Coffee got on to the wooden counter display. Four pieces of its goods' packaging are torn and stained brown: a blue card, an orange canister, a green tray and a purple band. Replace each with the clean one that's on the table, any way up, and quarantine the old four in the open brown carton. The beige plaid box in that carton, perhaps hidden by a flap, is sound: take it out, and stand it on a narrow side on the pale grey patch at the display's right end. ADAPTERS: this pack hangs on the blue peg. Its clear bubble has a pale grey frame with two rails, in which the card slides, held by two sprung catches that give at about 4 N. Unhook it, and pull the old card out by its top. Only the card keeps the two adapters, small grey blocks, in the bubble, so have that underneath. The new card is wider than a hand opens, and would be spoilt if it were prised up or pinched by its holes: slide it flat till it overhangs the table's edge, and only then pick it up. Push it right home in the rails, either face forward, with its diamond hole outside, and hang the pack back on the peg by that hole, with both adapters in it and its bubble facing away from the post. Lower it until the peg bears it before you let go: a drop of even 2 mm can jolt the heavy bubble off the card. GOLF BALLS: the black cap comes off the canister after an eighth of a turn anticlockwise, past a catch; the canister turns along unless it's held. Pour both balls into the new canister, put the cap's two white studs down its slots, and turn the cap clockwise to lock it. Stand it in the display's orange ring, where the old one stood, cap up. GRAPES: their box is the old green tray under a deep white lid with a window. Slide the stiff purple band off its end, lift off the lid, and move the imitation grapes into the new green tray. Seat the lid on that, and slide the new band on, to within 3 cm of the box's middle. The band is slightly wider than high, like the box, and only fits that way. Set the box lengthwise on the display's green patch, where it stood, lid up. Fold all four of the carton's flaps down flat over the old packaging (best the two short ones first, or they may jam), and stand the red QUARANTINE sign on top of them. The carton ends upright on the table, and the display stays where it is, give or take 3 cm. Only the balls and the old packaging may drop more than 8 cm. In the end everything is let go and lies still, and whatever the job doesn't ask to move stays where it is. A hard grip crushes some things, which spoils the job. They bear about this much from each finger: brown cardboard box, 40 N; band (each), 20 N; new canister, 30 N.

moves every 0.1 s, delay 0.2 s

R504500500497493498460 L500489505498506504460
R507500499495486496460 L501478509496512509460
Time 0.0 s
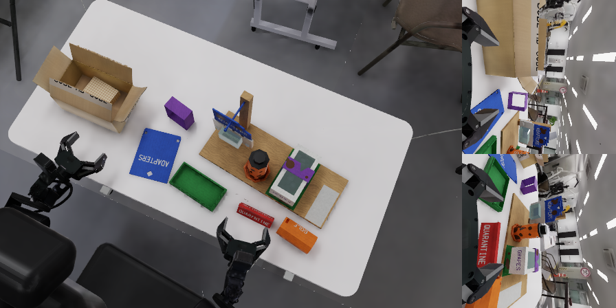C573 R507812299522519596597510476106e443768189 L397810358561508579580493440107e337768246

R513497499494484495460e552495484 L499470512497514511460e447488524
R513498499493484495460e556491484 L499474511497515511460e446486533
R510500500493483494468 L502480509497517511468
R510500500494483495481 L501483511497515510481
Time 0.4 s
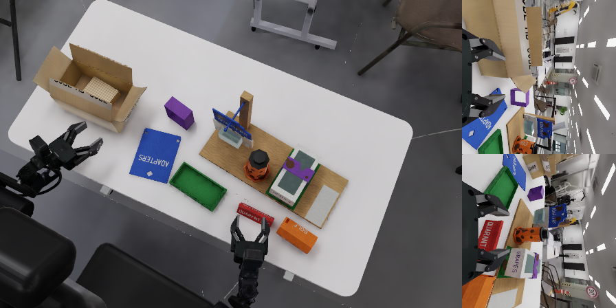C573 R510812299505526597600505494059e455767186 L397803362570521568570497428060e325765251

R511499500494484495494 L500485514497514511493
R513498500493484495500 L500487514497514511500
R511499500493484495500 L500486514497515510500
R513499500494484494500 L500487514497515510500
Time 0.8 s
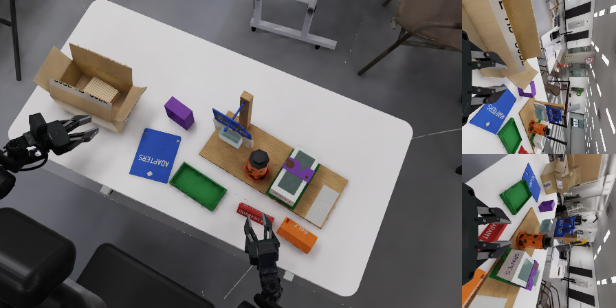C573 R514812298480537591598499522034e474763185 L397798366580539546550502413035e311760268

R512499500494484495500 L500487515497514510500
R513498501494484495500 L501489514497514511500
R513498501494484494500 L501489514497514511500
R513498501494484494500 L500489515497514510500
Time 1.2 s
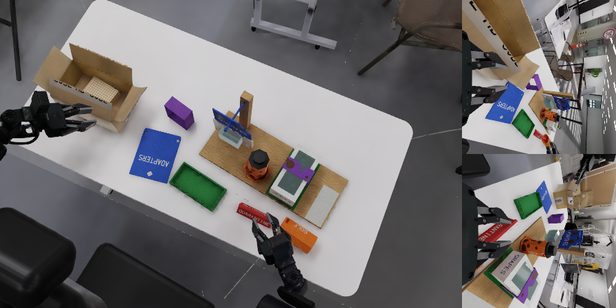C573 R518812297462547580589496545034e487759191 L397794370580554526529502404034e306754286

R512498501494484495500 L500489515497514510500
R513498501494484495500 L500489515496514511500
R513498501494484495500 L501488515496514511500
R514497502494485495500 L501488516497514510500
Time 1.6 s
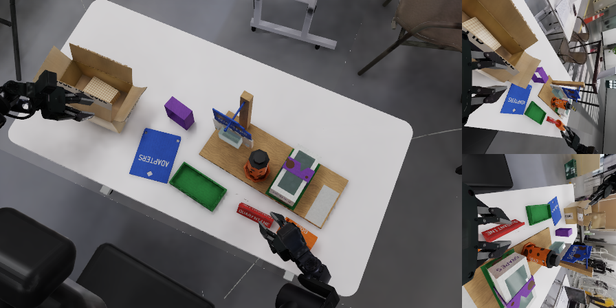C573 R521812296449556566577495563034e497756198 L397791374576565507511499401034e306747302

R514497502494485495500 L501488516497514510500
R514497502494484495500 L501488516497514510500
R514496502494484495500 L501489516497514510500
R513496504495485495500 L502490515497514510500
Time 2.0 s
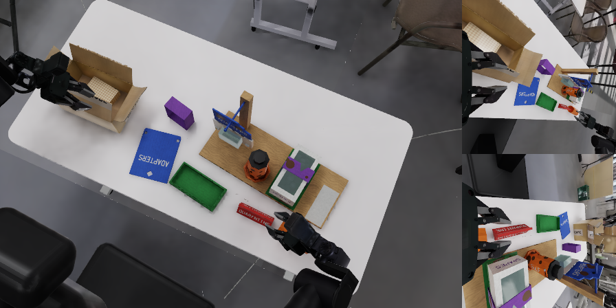C573 R526813294439566544557498582034e505751212 L396787379562577485487491401034e314739319

R507496505498492497500 L503495514497514509500
R503496505 L503499513497512508500
L503501510498508506500
Re505494500 L503501508498506504500
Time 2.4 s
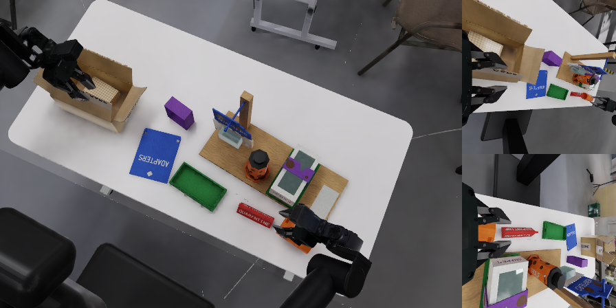C573 R529812295437570533546500589034e508747223 L395786383547583471471483406034e324736328

Re505494500 L501502506498506504500
R501501498 L501503506498507505500e516488513
R500500500 L501504506498507505500e517486513
L500502506499505504500
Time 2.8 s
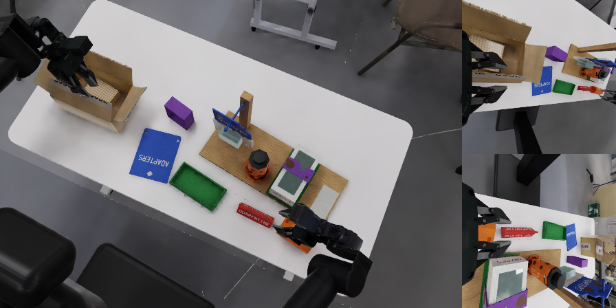C573 R529812295437571532545500589034e509746223 L396788385538585463463477410034e332734333

L501499503
hold
hold
hold
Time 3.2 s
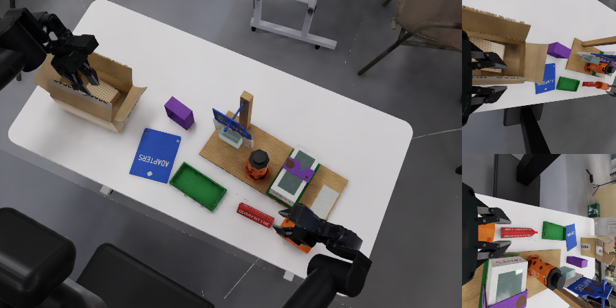C573 R529812295437570532545500589034e509746223 L396788387532586460459475412034e336731336

hold
hold
R492510505 L501506496
R485518509 L502511493
R482518509 L501511492
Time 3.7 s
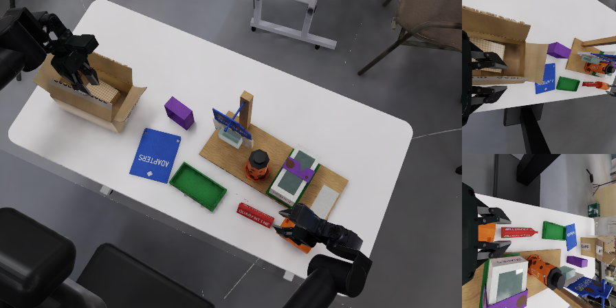C573 R529812295437570533546499589034e509746223 L396788387532586460459475412034e336731336

R485514507 L499512494
R488512506 L498513496e494498499
R489511504 L499512496e494497500
R492508503 L497507499
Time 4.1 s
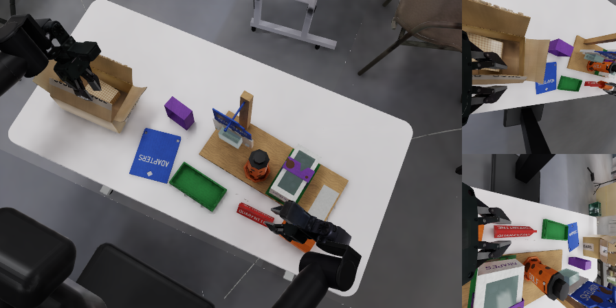C573 R524818298437570533546499589034e507748225 L397793384532586460459475412034e335733335

R493506503 L499506499
R494505503 L499507499
R493506503 L499508498
R494506503 L500508497
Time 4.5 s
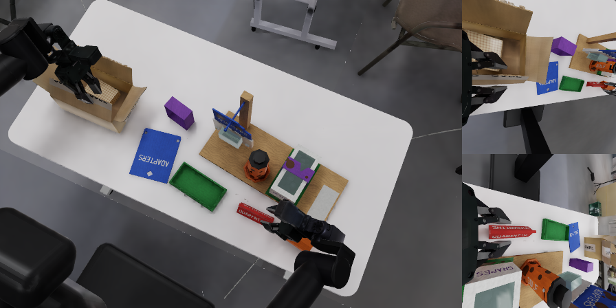C573 R521821300437570533546500589034e506749227 L396796384532586460459475412034e334732335

R494506503 L500508497
R495504502 L500507497e497497500
R496502501 L500504498e497496501
R497501501 L498500501
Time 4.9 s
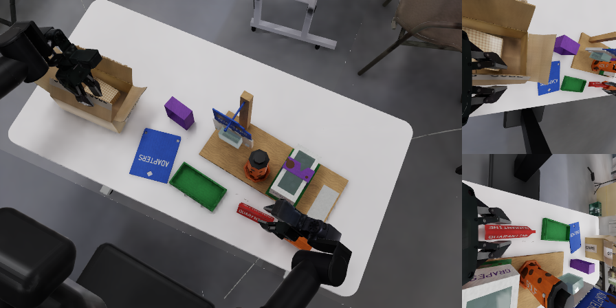C573 R519823301437570533546500589034e505750228 L396800382532586460459474412034e334733335

R498501500
R498501500
R498501500
R498501500
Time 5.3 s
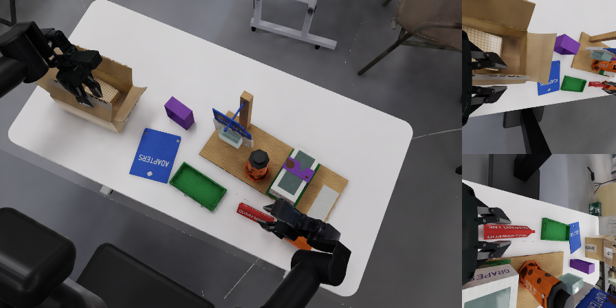C573 R519823301437570533546499589034e505750228 L396800383532586460459475412034e334732335

R498501500
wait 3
R499500500499500500492 L499498499501499500492
R500500500500500500492 L498496497501499500492
R500500500500499500484 L497496494504500498484
R501501500499500500484 L497497493509500496484
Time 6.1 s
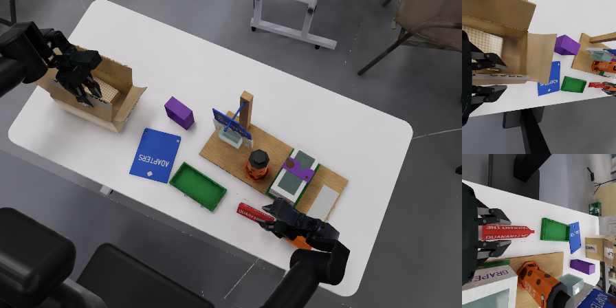C573 R518824301437570532545500589030e505750228 L395799383532586461460475412030e332732335

R500499502500500500485 L495498491513501494485
R500499500500500500489 L495499489515501493492
R500499500500500500491 L494500489515501494495
R501500499500500500493 L494502489513501495495
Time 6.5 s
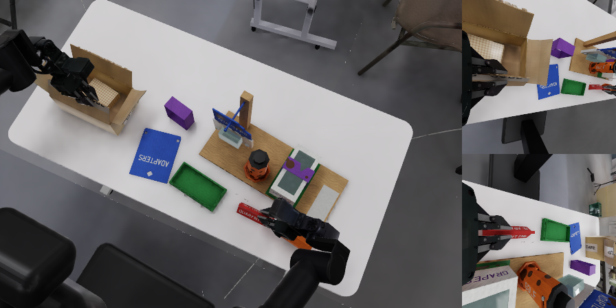C573 R518824301437571532545500589009e505750228 L395797381539589475459493409014e321730330

R501500499500500500495 L495503490510500496495
R501500500500500500495 L495504490509500496504
L495505490510501496500
L495505490510500496500
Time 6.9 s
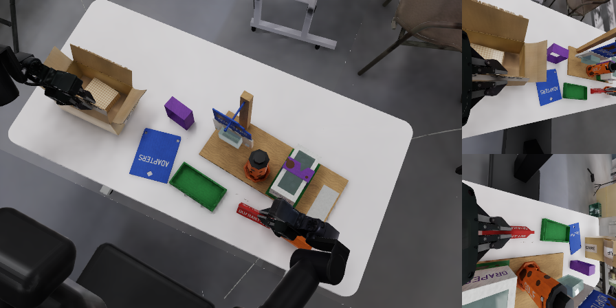C573 R518824301437570532545500589008e505750228 L393796378547588492459514410014e310726325

L496506493505500498500
L496506494
L497506496
L498506496
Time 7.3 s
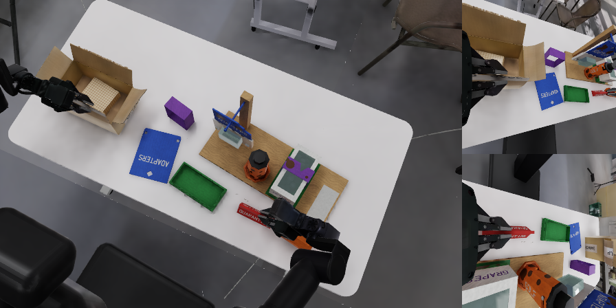C573 R519824301437571532545500589008e505750228 L393796377552585503460527412013e304722321

L498506497
L498506497
L498506496
L498506497
L497506495506500498500
L497506493512500495500
L494507488514501495500
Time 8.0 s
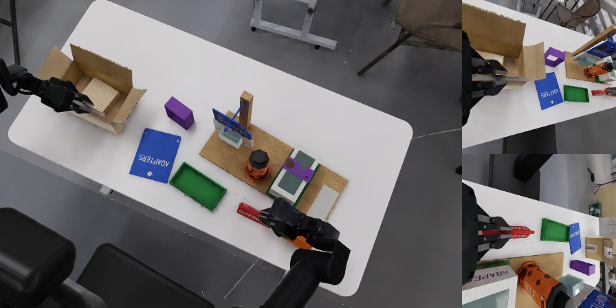C573 R518824301437570532545500589008e505750229 L393796377553584505461530413013e303722321

L493507488514501494500
L493508487514501494500
L493509487514500495500
L493509486513500495500
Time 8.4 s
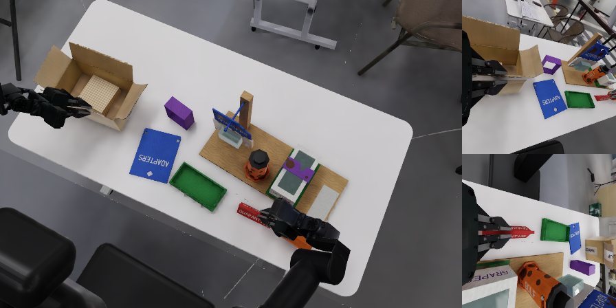C573 R518824301437570532545500589008e505750229 L392796375562575523465553423011e298716317

L493509487514500494500
L494509488514501494500
L496510487514501494500
L496509489514500494500
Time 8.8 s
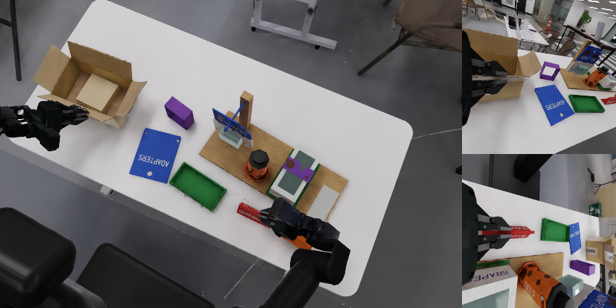C573 R518824301437570532545500589008e505750229 L390798372569561539472573437009e295713314

L497510489514500494500
L498510490513500494500
L498510491511500495500
L498508493508501496500
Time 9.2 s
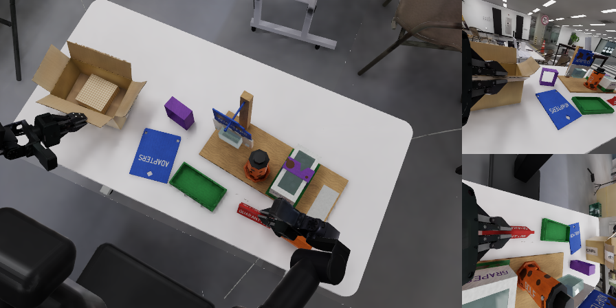C573 R518824301437570532545500589008e505750229 L389800369574543551480587456009e295716313

L498507494508501496500
L499507495510500495500
L499508495510500496500
L500506496505500498500
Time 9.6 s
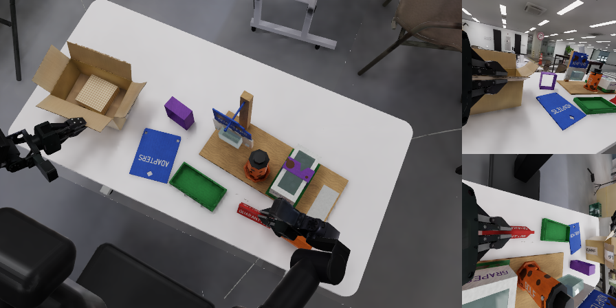C573 R518824301437570532545500589008e505750229 L388802367577529556486594470009e296721311

L500503498
hold
hold
R500485500 L498497493500500500540
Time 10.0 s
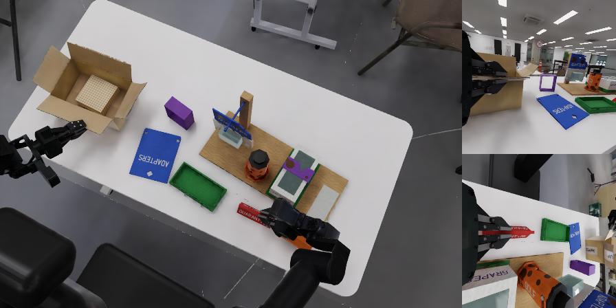C573 R518824301437570532545500589008e505750227 L388804366578523558489596476008e296724310

R499470500 L495494487500500500540
R500476498 L496496489499500500540
R486490502 L496494490497498500540
R472495507 L494489488496497499540
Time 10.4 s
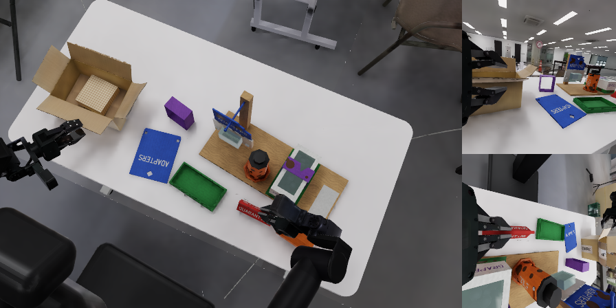C573 R518817302437570532545500589008e506750222 L386802363578523558489597476044e295722310

R467494509 L494488485496497499540
R468497508500501500492 L497491496494495499528
R467499510 L501493505492493497514
R465501509 L502491510493493497500
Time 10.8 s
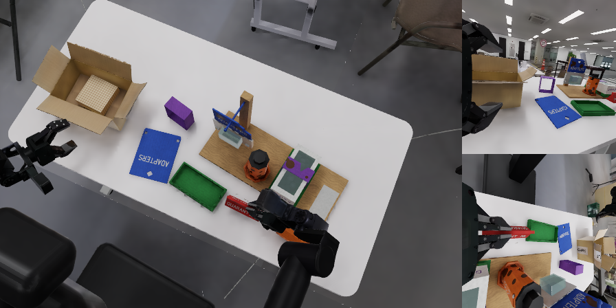C573 R508814305437570532546500589008e504752216 L384799360575526561492595470097e294717310

R475501506 L502493507496496498500
R474501506 L502493508495495498500
R470500510 L502493510492493498500
R462499512 L504490512493493497500
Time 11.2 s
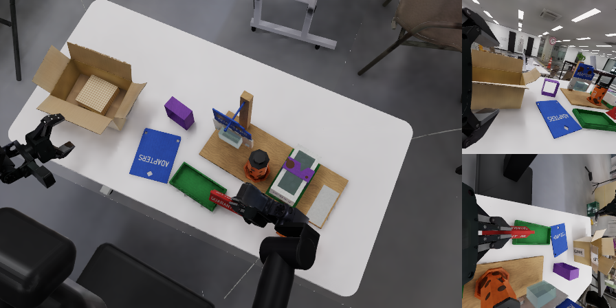C573 R497814309437571533546500589008e501755214 L384796363570530565498592460106e293715311

R474500507 L503492508496496498500
R474500507 L503493507495495498500
R470501509 L502493510493493497500
R462500511501500501492 L504490512493493497500
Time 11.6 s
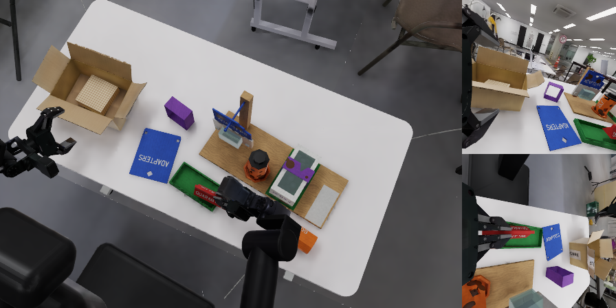C573 R486814313437571533546500589008e498757214 L384794366564534568505587451106e293713311

R475500507 L503493509496495498500
R475500507 L504492508496496498500
R470500510 L502493509493494497500
R462498512500500500492 L503490512493493497500
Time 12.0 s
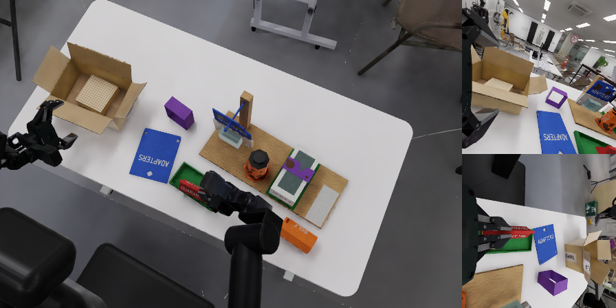C573 R474814317437570533547500588008e494760216 L385792370559539571512582444106e294712312

R475499508 L503493508495495498500
R474498508 L504494508495495498500
R470499511 L503496510493493498500
R462498513 L505493512493493497500
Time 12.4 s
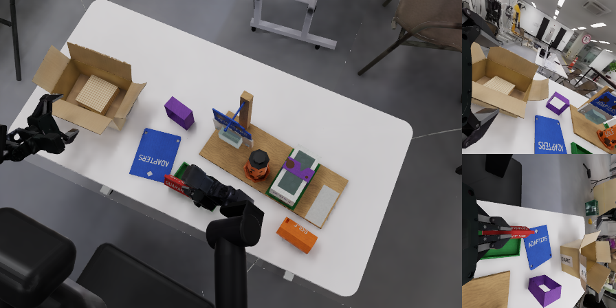C573 R463814321438571533548500588008e490763219 L385790374553545572520576438106e294712313

R476498508 L504494508496496497500
R476498508 L504496508496495497500
R471499512500501500493 L503499509493493497500
R462498513 L504497512493493497500
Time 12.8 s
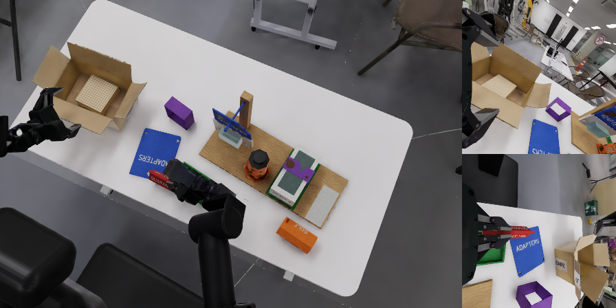C573 R452815325438571533547500588008e485765222 L385789377548550572528569433106e295713314

R475498509 L503497510495495498500
R476499508 L503498509495495498500
R472501511501501500492 L503500510493493497500
R464501512 L504500513493493497500
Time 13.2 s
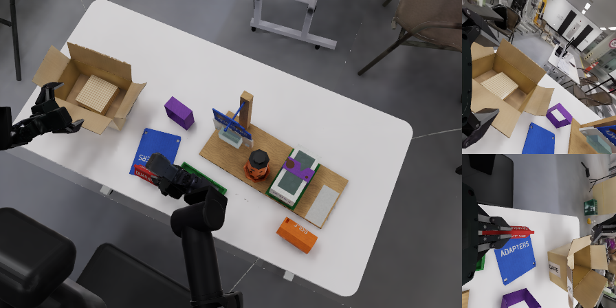C573 R440814329438571533548500588008e480767227 L386790381543556571537561430106e296715315

R476501508 L503499509496495498500
R476500508e497498512 L503500509495495497500
R472502511e496497516 L502504510493493497500
R465501512500500500492 L503503513493492497500
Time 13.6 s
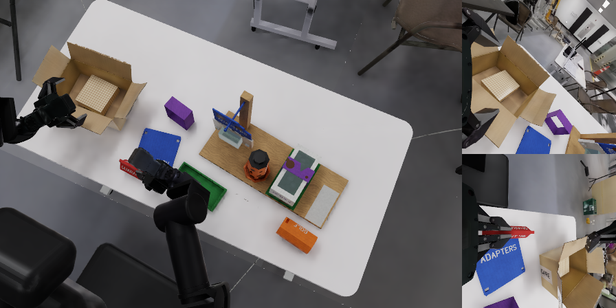C573 R429815333438570535549500587008e474768231 L386791384538561569545553428106e298718316

R476501508 L503501509495495498500
R476501507 L503502510495495498500
R472503511e493496517 L503507511493493497500
R464501512e491495521 L504507512493492496500
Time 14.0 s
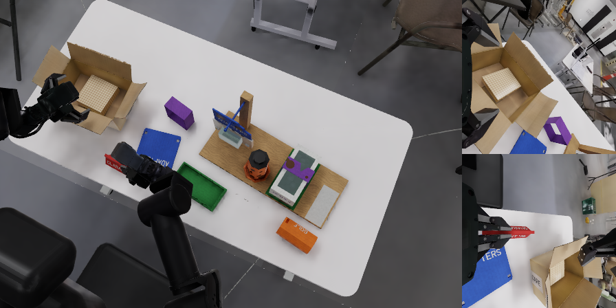C573 R418816337438570535549500587008e471767237 L387793388533567566554544428106e301722318

R479501508 L503504509495495498500
R477501508 L502505509495495498500e509514501
R472503511500501500492 L503508510493493497500e512517502
R464501512e491490524 L503512510492492497500
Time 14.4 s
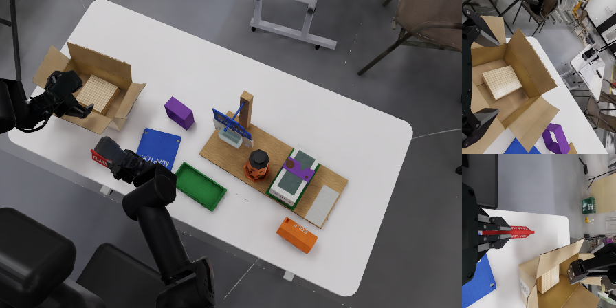C573 R406817342438570535549500587008e466766244 L387796392529572562562535430106e306727320

R476501507e502490520 L503507508495495498500
R486506507 L503509512493493497500
R482513508500501499492 L503516516489489496500
R488516505 L504518519488487495500
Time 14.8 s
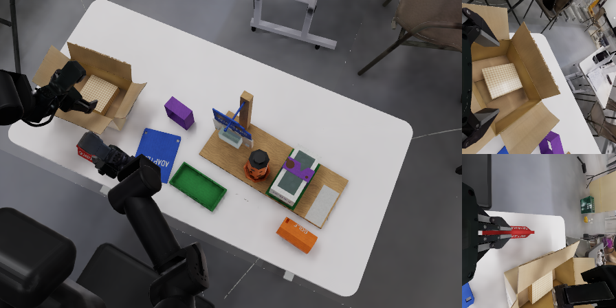C573 R395817345438570536550501587008e464763251 L388801395526577558569527433106e310732321

R501517503501499497492 L505517519488487495500
R503511501 L504519520487487495500
R502504500e505494506 L505520520487487495500
L504511512493492497500
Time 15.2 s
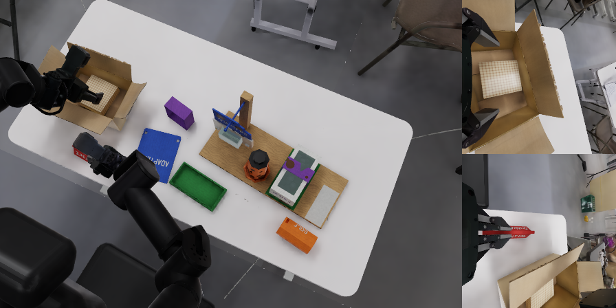C573 R391824347438570536550500586008e467758258 L388811403521587545583509445106e322739325

R503501500 L504511506497497498500
R503502500 L502516504497498498500
R502501500 L502517503497497499500
L502511503
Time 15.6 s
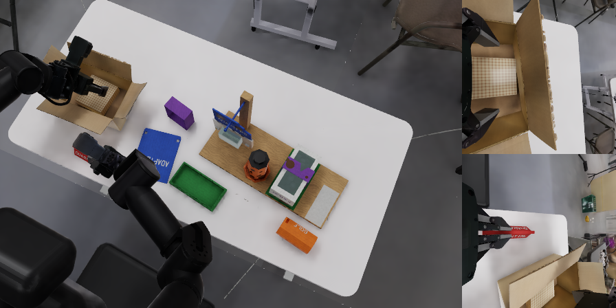C573 R391823347438570536550500586008e468757260 L389816406520590540587502451106e329741328

Re504495505 L502509501
Re504495505 L501509501
R502501501 L501509500
L501508499
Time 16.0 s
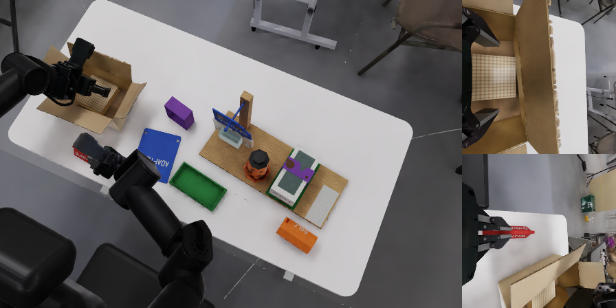C573 R391824347439570536550500586008e468756260 L389821407520590539588501453106e333742328

L501507499
L501508499
L501508499
L501505499
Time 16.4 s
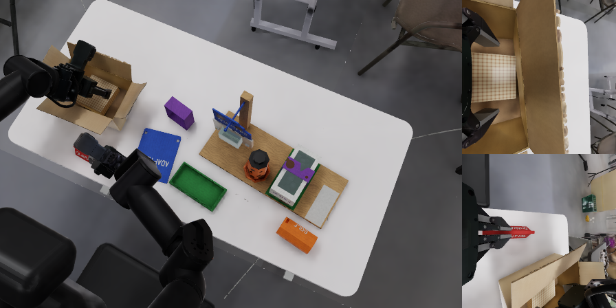C573 R391824347439570536550500586008e469756261 L389824407520590539588501453106e333743328

Re503496504 L501502499
Re503496504
R502500501
hold
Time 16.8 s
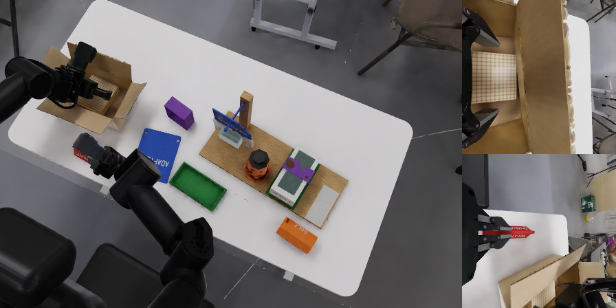C573 R391824347439570536550500586008e469755261 L389825407520590538588501453106e334743328

hold
hold
hold
hold
hold
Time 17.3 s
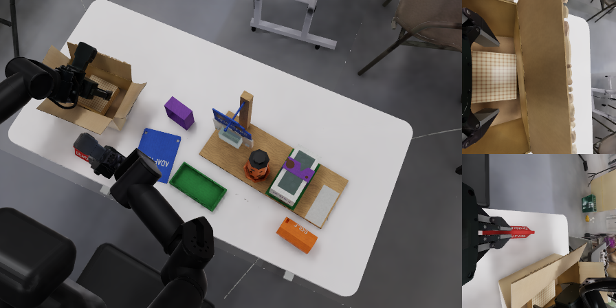C573 R391824347439570536550500586008e469755261 L390825407520590538588501453106e334743328

R500500500500500500540 L500503500
R501500500500500500540 L500506500
R501500500500500500538 L500506500
R500500500500500500518 L500505500
